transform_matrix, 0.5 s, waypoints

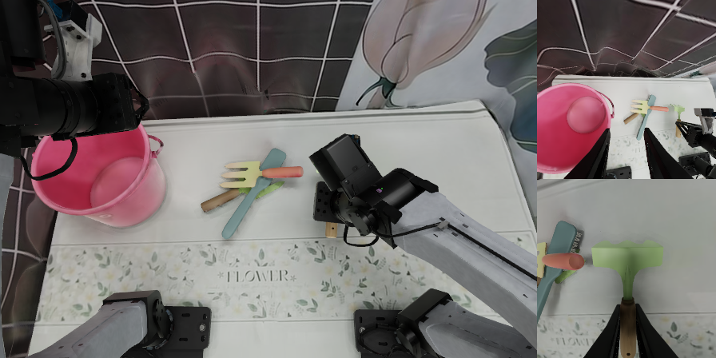R 220 -96 69, 34 11 -93, -7 -99 -14, 21. L 279 215 297, 56 -17 -81, 1 -98 21, 45. Camera -3 0 700, 40 4 -92, 2 -100 -4
right matrix: 0.938 -0.068 0.339 0.220 -0.111 -0.988 0.109 -0.096 0.328 -0.140 -0.934 0.069; gripper: 0.021
left matrix: 0.827 0.005 0.563 0.279 0.124 -0.977 -0.172 0.215 0.549 0.212 -0.808 0.297; gripper: 0.045

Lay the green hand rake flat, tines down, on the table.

right matrix: 0.929 0.000 0.369 0.224 -0.004 -1.000 0.011 -0.100 0.369 -0.012 -0.929 0.029; gripper: 0.000
left matrix: 0.869 -0.017 0.495 0.280 -0.007 -1.000 -0.021 0.265 0.495 0.015 -0.869 0.309
